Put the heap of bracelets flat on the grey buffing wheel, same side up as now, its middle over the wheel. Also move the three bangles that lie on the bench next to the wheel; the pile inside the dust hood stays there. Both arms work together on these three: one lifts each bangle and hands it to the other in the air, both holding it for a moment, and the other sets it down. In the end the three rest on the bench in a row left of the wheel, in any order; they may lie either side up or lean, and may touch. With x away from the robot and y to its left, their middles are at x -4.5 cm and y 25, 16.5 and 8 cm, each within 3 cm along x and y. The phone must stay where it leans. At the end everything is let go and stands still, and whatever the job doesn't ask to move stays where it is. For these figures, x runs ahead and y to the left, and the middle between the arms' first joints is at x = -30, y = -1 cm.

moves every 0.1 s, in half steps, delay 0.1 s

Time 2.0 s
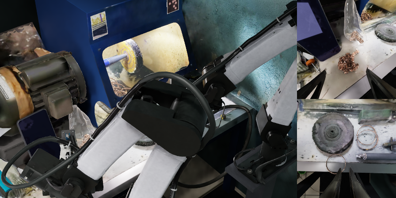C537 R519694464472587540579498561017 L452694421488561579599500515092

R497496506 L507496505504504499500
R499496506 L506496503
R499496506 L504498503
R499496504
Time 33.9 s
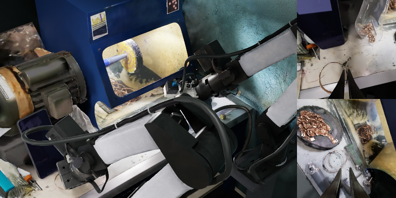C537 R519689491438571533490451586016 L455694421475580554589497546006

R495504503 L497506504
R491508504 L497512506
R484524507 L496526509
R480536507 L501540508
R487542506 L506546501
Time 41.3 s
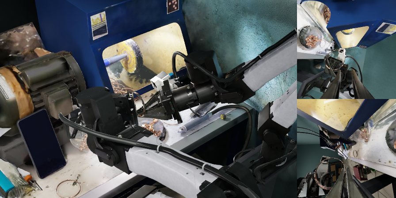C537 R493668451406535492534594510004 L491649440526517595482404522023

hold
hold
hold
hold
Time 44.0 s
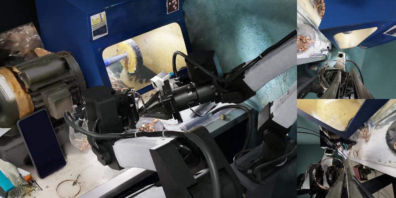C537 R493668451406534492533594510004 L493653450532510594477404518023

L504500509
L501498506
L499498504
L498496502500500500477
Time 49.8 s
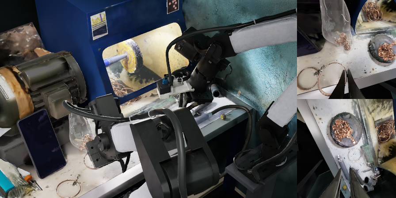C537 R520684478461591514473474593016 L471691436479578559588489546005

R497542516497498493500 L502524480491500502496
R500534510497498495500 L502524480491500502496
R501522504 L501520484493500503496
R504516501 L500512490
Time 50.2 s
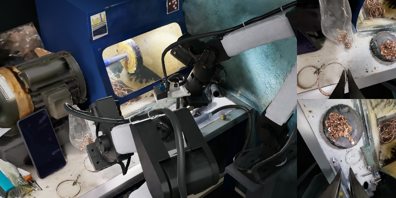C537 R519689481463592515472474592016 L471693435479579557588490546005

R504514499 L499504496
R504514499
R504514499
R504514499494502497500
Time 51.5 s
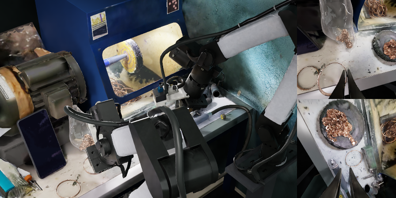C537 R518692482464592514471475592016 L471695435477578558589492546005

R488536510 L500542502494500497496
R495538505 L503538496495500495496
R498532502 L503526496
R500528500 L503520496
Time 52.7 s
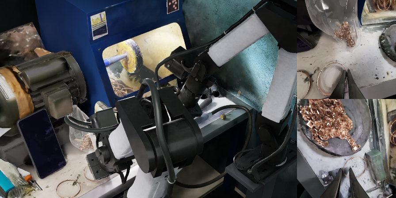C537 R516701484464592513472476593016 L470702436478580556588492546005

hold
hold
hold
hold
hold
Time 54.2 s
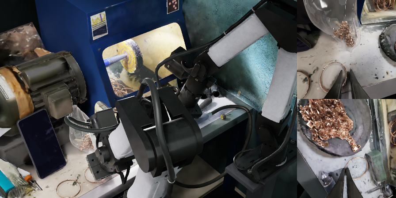C537 R515701484464592513472476593003 L470702436479580556589492546015

R500474500509500506498 L498470502
R502462502511500508498 L497454508504498501500
R497450508514500511498 L491436517506498501500
R497440506514500511498 L491422525513496496500
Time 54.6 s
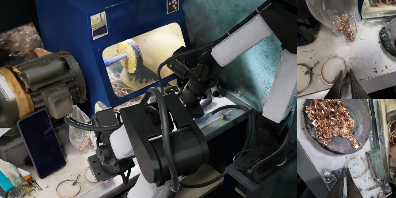C537 R516699483462591514472474592003 L472701433480583553588492546015

R500438500515502509498 L495416528518494491500
R508432489513500506498 L503422525522492480500
R513424482511500506498 L510428524526490470500
R517414475507504507498 L518434524529488463500
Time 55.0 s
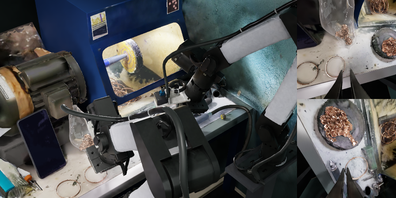C537 R519692481461591517471471591003 L472693433483582555587486548015

R513406472504506511498 L524434523530488457500
R495398473492512519498 L526434523531488453500
R478396476481518525498 L526432523533488453500
R459400470464524530498 L528432524533488451500
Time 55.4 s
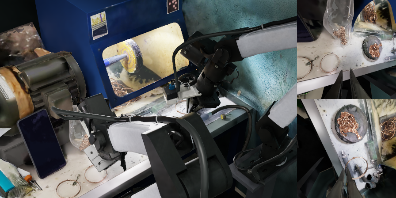C537 R525683475463592514473475593003 L476688433495579562577464552015

R445404465449528533498 L531432522531488451500
R438406462440532536498 L531430520531490451500
R436410460433534534498 L529428520531490451500
R439412456431532534498 L529428518531490451505
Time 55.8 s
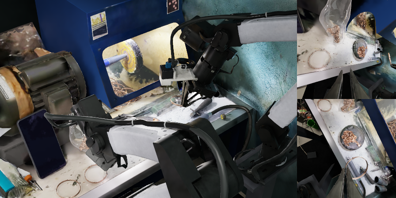C537 R520672470454589498487496599003 L480683434507570571562441552015

R439408456429532534498 L530428516530490451505
R439410456428534536498 L532430514530490451500
R439412456426534535498 L532434512528490450500
R439418456426534535498 L533438508526490448500
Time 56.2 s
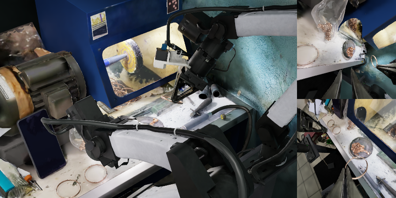C537 R512664464440577479502528596003 L483676435516558580544423547019

R445424455425534533498 L533444506524490446500
R455436449421534530498 L536452503523490443500
R461438446420534526498 L537456499523492443500
R464442440416530523498 L537458497521492441500
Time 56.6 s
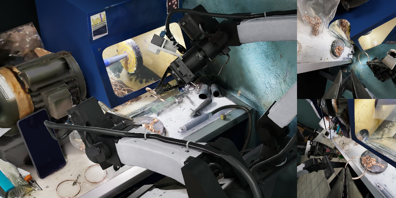C537 R502656462420553472509557582003 L487668437522542588524410537019

R466446443413530518498 L535456496519492440500
R471456448414528513498 L535462496515492442505
R473462456417526509498 L531466496515494444505
R478472474435524502498 L525474497509496453500
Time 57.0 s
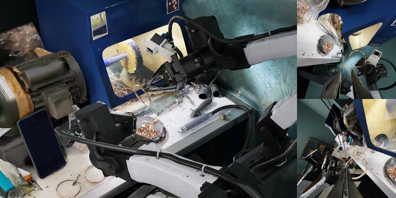C537 R495649454409527468504582557003 L491661437523525594502403525023

R484478487447522498498 L523484496503498460500
R490480498468516498498 L519488497501502472500
R493482503482512499498 L514492499501502482500
R497484504492508501498 L513496498500504488500
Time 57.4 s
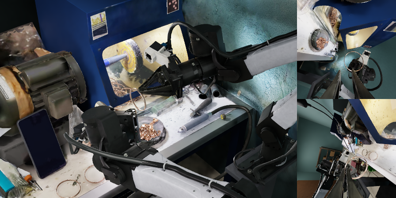C537 R493649450407520470508593536002 L493659437524518595486403522024

R498482502495506503498 L513496498499504492500
R498482500499504504498 L511494498501504496500
R498482500499504504498 L511494498
R498482500501504506498 L509496498
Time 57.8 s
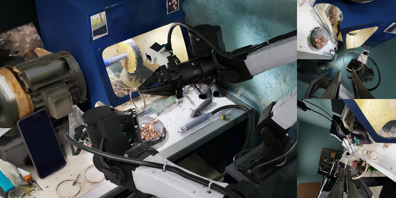C537 R493649451406520471510594533002 L493659437524517595483404522024

R500484500 L506498499
R500490500 L504498499
hold
hold
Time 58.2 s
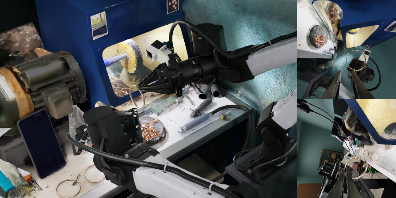C537 R493647451406518472508594533002 L494658436526517595482404522024

hold
hold
L501500508500504500500
L501502516502508498500
L500508533501512496500
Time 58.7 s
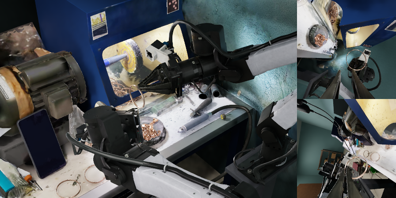C537 R492647451406518473508594533002 L494658437527516595483404521024

L502520543499516494500
L505526540496514491500
L506528534494510491500
L506518521495504493500
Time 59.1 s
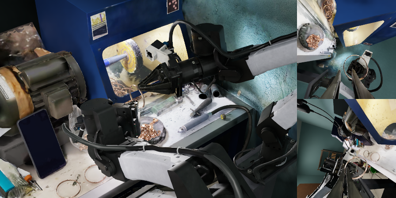C537 R492647451405518473508594533002 L494658444536514592485403520024

L503514515495500495500
L497510508
L493508507498494500500
L491508504498494502477
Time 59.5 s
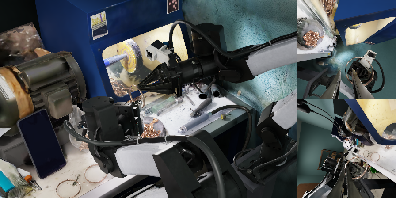C537 R492647451405518473508594533002 L496660445539514591483404522024

L491508504498494500477
L491508502498494500493
L491508502499496504493
L493508503499496504494
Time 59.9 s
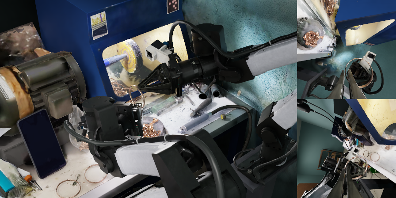C537 R492647451406518472508594534002 L496660446539514591481405523008

L496506501
L496506501
L496506501
L496506501
L496506501
L496504501
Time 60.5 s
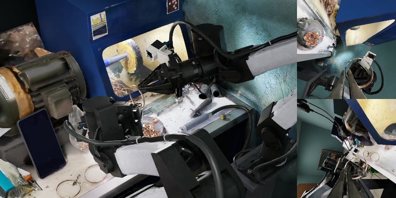C537 R492647451405518473508594534002 L496660446538514591481404523008

L496504499
L496504499
L496504499
L496504499
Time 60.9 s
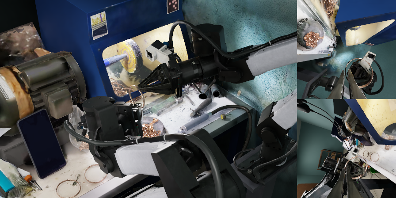C537 R492647451405518473508594534002 L496660446538514591482404522008

R500498502498500500515 L496504499
R500498502498500500515 L496504499
R499498504502500500510 L502502498500502498495
R497498504 L506492499501504494500
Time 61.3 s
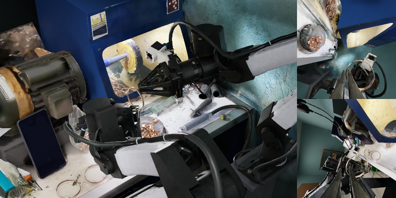C537 R493647450406518471509595530016 L494662446535516592485404522005

R498498502506500501500 L506490499501504494500
R498498502506500501500 L506490499501504494496
R505496505506500501500 L505488493501504494496
R511494508506500501500 L502488490
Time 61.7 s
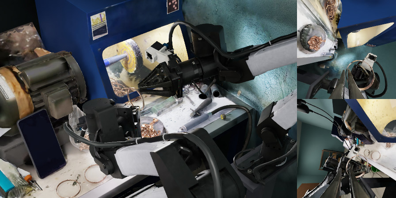C537 R493647450406518471509595531016 L495662446535516592484404523005

R526490511511500498500 L495496485495504505496
R540486516517500495500 L489498482493506517496
R554478516530498489500 L482494488494512544496
R560472517541496485500 L476484496498518567496
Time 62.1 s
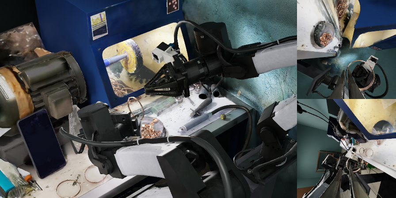C537 R498650453407528475519593532016 L495667442537526589480408535005

R561470521554492482508 L471490501499522583496
R560474529563492479508 L464502506495522593496
R557484541569492476522 L458514506490522596496
R559492554574494475518 L456518506486522597496
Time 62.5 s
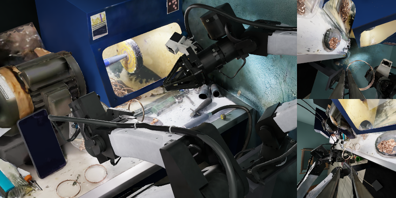C537 R511648455416550480536580548028 L493669440536544582511410543005

R561500564575494471530 L454522506482520596496
R563506569573494467522 L453522503481518594496
R559508566567494466526 L449524503477516593496
R556510561561496467516 L447524500475514591496
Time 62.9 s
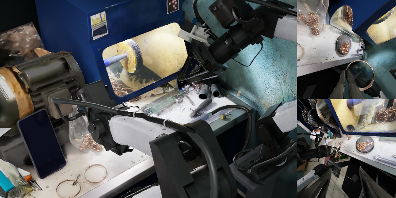C537 R522647463427568498547553571067 L489674439523565573551429547005

R543508551548498472514 L445522500473512591496
R533506541537500478507 L443520498473510589496
R519502528523500486500 L442520497474510587496
R511502518514500492500 L442518497476508583496
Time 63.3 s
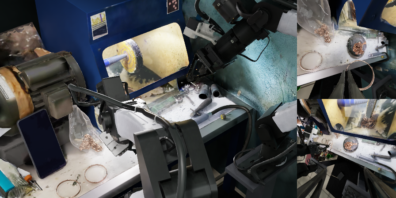C537 R528648469437576513551529581084 L486681439501580561579462548005

R504500511507500497500 L445528498479504569496
R502498509 L452542493481502558496
R501500506 L464556487485498538496
R501498504 L474558489489498524496
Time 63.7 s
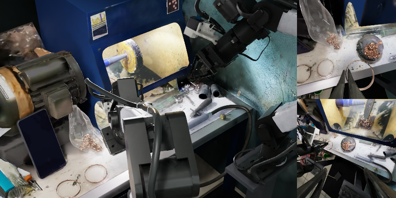C537 R529648470438577515551525582084 L480686440479581555589491546005

L481544490491498517496
L488534490492498511496
L491516494494500509496
L493508495497500508496
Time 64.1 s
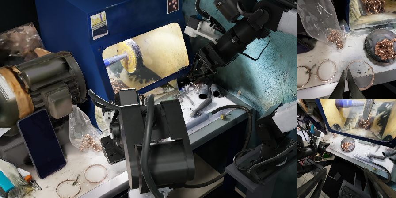C537 R529647471438577516551525582084 L478693439474581552589498546005

L492502497499500508496
L492502497499500506496
L492502497497498506496
L492502497497498506496
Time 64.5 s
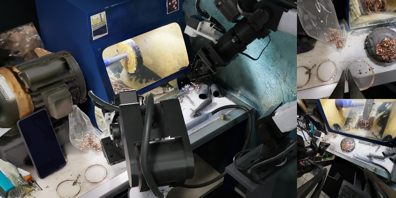C537 R529647471438577516551525582084 L478694439474581552589499546005

L494500497
L496500497
hold
hold
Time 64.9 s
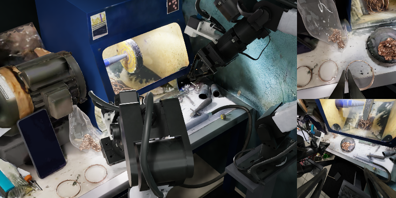C537 R529647471438577516551525582084 L477694439472581551588501547005

hold
hold
L500506502
L497514506
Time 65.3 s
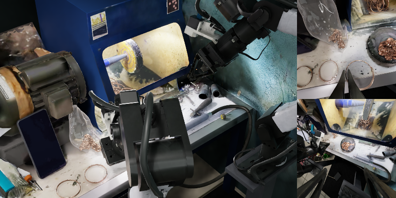C537 R529648471438577516551525582084 L477694439471581551588502547005

L494526509
L490536510
L493536507
L494534501
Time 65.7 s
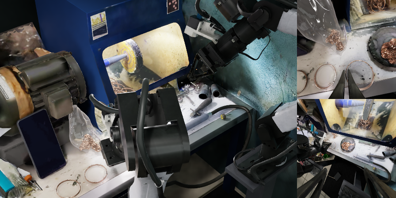C537 R529648471438577516551525582084 L476698441471580552589502546005

L496524499
L496518497
L498510498
L498504500
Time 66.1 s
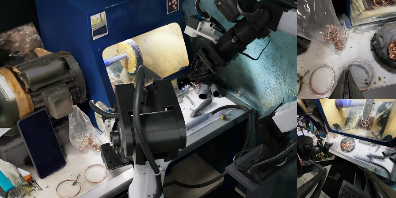C537 R529648471438577516551525582084 L476702441471581551589503546005

L498502500503500496514
L498502500503500496510
L500502500501500496507
hold
